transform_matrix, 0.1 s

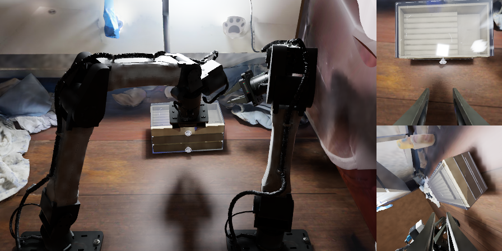R 411 -188 176, 25 79 -55, -47 -40 -79, 21. L 297 -59 147, 43 3 -90, 6 -100 -1, 43. Camera -555 -53 761, 81 -1 -58, -1 -100 0
right matrix: 0.845 -0.472 0.251 0.411 -0.458 -0.399 0.794 -0.188 -0.275 -0.786 -0.553 0.176; gripper: 0.021
left matrix: 0.901 0.059 0.429 0.297 0.050 -0.998 0.032 -0.059 0.430 -0.007 -0.903 0.147; gripper: 0.043

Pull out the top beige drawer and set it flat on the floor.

right matrix: 0.843 -0.480 0.245 0.409 -0.457 -0.397 0.796 -0.187 -0.285 -0.783 -0.554 0.175; gripper: 0.020
left matrix: 0.890 0.075 0.450 0.301 0.058 -0.997 0.051 -0.058 0.452 -0.019 -0.892 0.152; gripper: 0.042
